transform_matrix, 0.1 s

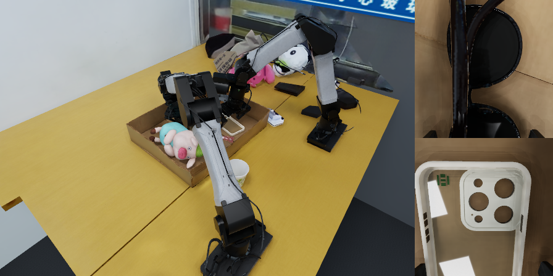R 323 -110 24, 19 -6 -98, -24 -97 1, 94. L 460 13 20, 11 -39 -91, -96 -28 1, 74. Camera -134 586 651, 48 -58 -66, -77 -64 1
right matrix: 0.952 -0.240 0.190 0.323 -0.234 -0.971 -0.055 -0.110 0.197 0.008 -0.980 0.024; gripper: 0.094
left matrix: 0.259 -0.960 0.106 0.460 -0.876 -0.280 -0.392 0.013 0.407 0.009 -0.914 0.020; gripper: 0.074

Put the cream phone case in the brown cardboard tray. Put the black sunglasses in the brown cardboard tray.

right matrix: 0.962 -0.177 0.208 0.322 -0.172 -0.984 -0.043 -0.111 0.213 0.006 -0.977 0.049
left matrix: 0.278 -0.955 0.103 0.458 -0.873 -0.296 -0.387 0.015 0.401 0.017 -0.916 0.057; gripper: 0.075
